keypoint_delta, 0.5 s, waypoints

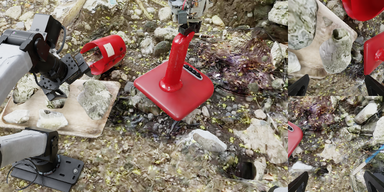R 419 486 440, 12 88 46, 96 1 -27, 95. L -194 630 534, 32 90 29, 79 -42 44, 95. Camera 779, 0 79 62, 100 0 0

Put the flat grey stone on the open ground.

L505513488503489511515500502
